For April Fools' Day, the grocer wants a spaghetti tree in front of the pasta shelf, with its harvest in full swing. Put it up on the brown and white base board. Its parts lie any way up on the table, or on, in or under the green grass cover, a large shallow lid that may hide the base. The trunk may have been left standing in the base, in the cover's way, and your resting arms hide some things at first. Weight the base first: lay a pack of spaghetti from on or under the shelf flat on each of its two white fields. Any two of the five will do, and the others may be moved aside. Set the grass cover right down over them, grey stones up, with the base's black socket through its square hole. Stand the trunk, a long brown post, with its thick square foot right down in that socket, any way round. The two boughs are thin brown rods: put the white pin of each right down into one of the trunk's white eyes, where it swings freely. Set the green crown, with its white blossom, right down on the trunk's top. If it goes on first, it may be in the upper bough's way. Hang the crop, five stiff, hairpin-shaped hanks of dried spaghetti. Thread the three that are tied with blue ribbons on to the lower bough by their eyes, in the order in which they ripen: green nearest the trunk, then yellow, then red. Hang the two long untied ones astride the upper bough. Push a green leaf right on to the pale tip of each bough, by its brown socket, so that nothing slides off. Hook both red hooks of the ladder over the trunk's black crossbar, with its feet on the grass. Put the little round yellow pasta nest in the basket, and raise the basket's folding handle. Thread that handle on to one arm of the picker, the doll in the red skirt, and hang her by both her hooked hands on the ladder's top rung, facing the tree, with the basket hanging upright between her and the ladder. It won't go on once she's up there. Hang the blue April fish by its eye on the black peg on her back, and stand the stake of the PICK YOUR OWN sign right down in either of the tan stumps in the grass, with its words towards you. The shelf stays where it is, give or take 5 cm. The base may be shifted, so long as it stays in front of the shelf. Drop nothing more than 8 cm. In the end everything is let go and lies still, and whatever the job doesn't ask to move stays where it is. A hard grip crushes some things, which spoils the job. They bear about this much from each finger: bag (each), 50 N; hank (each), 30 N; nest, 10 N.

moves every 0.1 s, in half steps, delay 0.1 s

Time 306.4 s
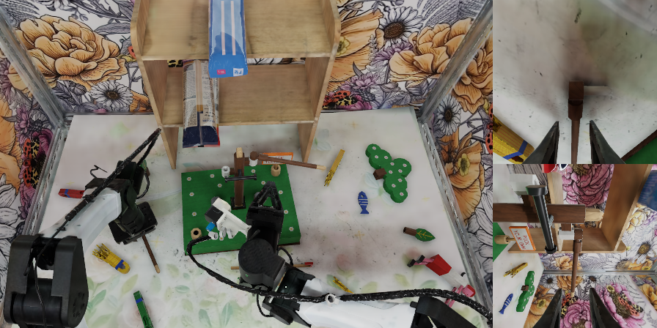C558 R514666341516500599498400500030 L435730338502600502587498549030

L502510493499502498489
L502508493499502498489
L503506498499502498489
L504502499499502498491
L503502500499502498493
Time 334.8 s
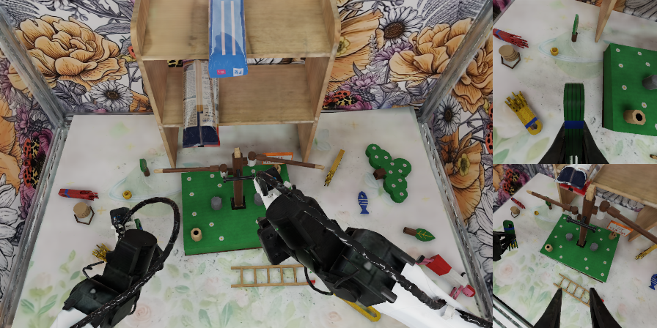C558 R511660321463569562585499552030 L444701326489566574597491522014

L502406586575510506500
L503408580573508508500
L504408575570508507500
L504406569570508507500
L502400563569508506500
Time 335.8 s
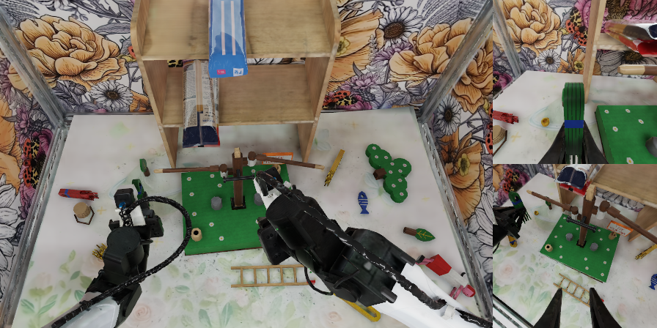C558 R511660321463569562585499552030 L442691349491517598600498509014

L485434534549498506500
L487434520541498502500
L502436516537498500500
L516438515533498498500
L519448516529498498500
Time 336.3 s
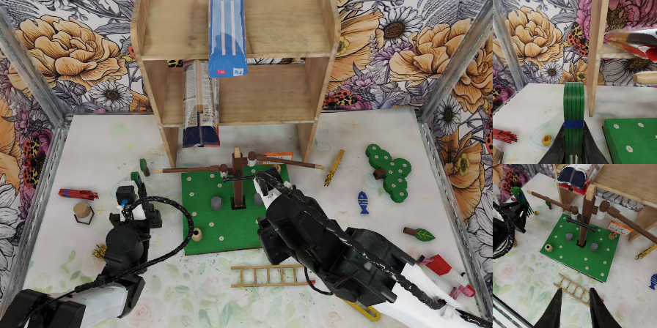C558 R511660321463569562585499552030 L440691354489506599599502510014

L522450509523500498500
L518446504524500495500
L520444503524502495500
L520446503522502493500
L520450503521502494500
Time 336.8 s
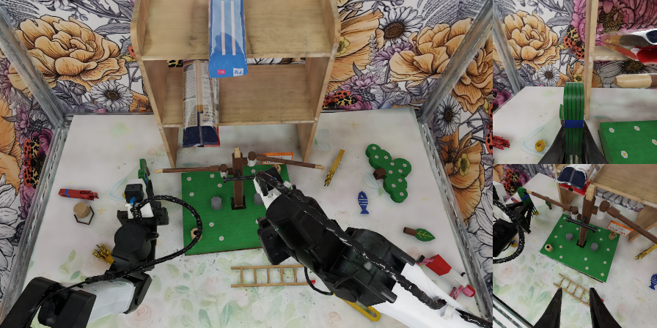C558 R511660321463569562585499552030 L444691356490504599599503510014

L521454504520502493500
L515456504518502494500
L510458503518502494500
L506458501518500494500
L506460501518500494500
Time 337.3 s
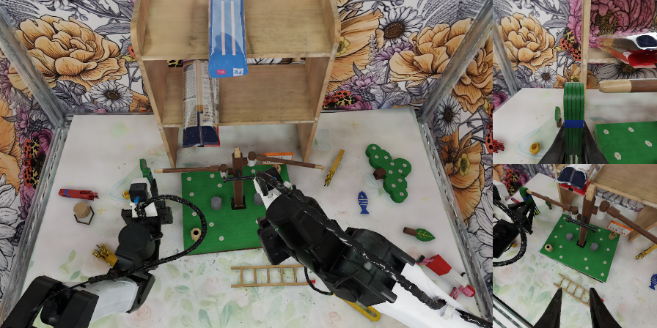C558 R511660321463569562585499552030 L446690356491503600600503508014

L506460501518500494500
L504460502518500494500
L503460500518500494500
L503466500516500495500
L502476499510500497500
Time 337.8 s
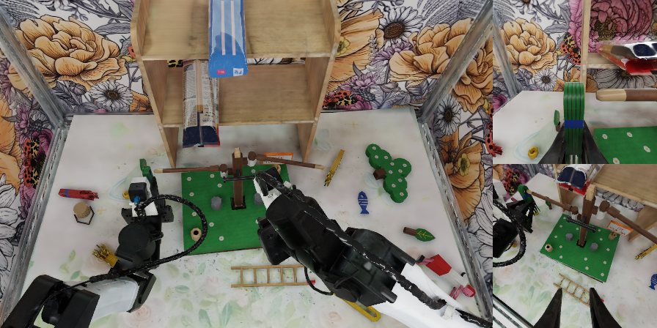C558 R511660321463569562585499552030 L447688356491499600600501509014

L500486500506500498500
L500492500
hold
hold
hold
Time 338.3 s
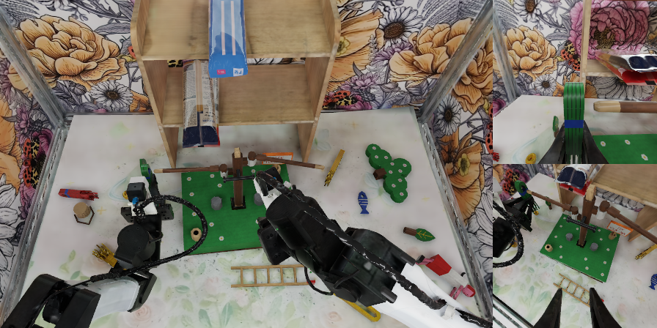C558 R511660321463569562585499552030 L447685356491495599600500509014

hold
L506502501498502501500
L510502503
L510502503
L507506502
L508508501498502501500
L510510500498504501500
L514510502
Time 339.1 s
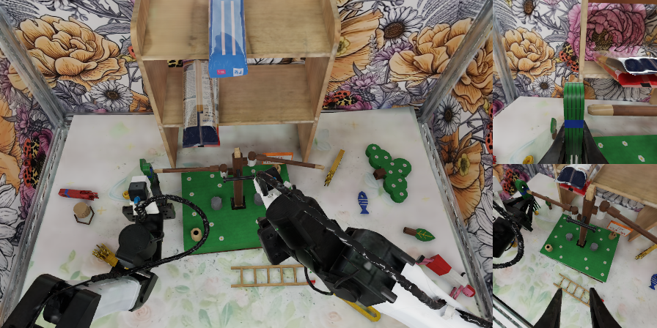C558 R511660321463569562585499552030 L449684357492494600600499508014

L514508502498504501500
L517508502497504500500
L517506502498506501500
L511508502
L507510502
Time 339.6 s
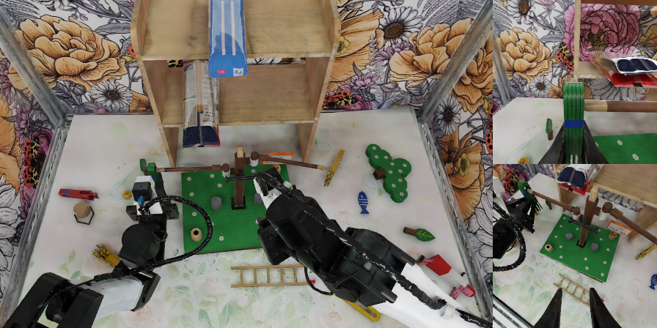C558 R511660321463569562585499552030 L451684357494494600600499506014

L506510501
L504510502
L504510502
L504510502
L504510502
L504508502
L503504500
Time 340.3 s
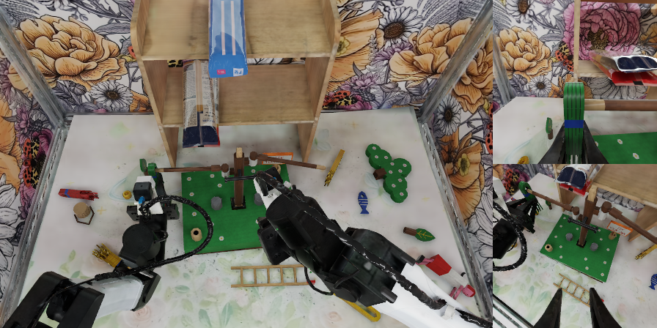C558 R511660321463569562585499552030 L451685357494495600600500506014

L503502500
hold
hold
hold
hold
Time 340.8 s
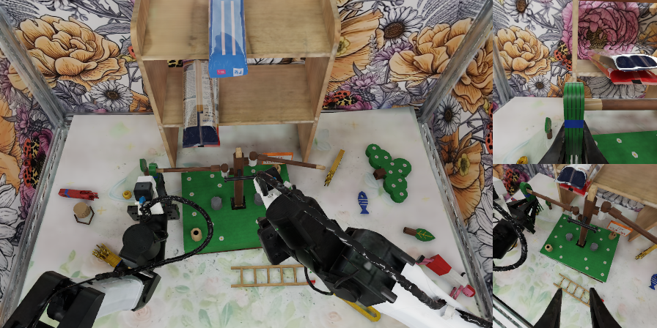C558 R511660321463569562585499552030 L451685357495495600600500505014

hold
L512504499497494500500
L523508500496488501500
L541508502496488501500
L547508502496486501500
L546508501497488502500
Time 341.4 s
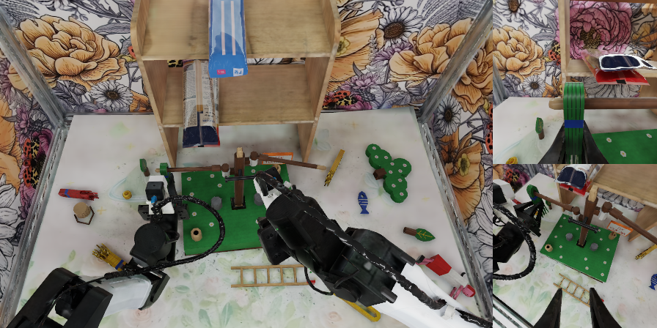C558 R511660321463569562585499552030 L459685357496495600600500504014

L546506501497488502500
L546508501497490502500
L542506503496490501500
L528506501496490501500
L521508502496490501500
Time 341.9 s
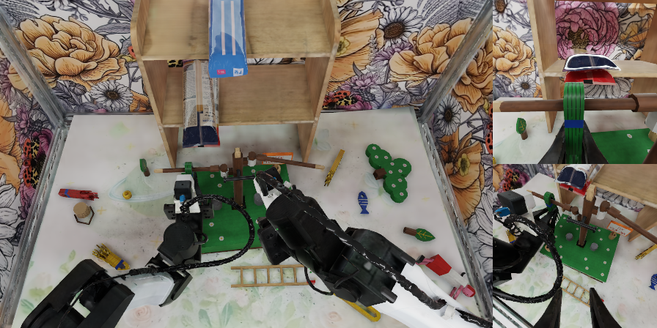C558 R511660321463569562585499552030 L472684358496495600600500504014

L516510501497492502500
L517510500497494502500
L514510499497494502500
L510506500
L508504501497496500500
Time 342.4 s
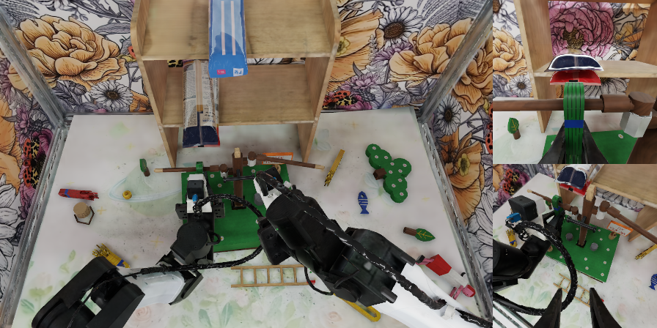C558 R511660321463569562585499552030 L477684358496495600600500504014

L507506500
L510506500497498500500
L510506500
L504508499
L499508498
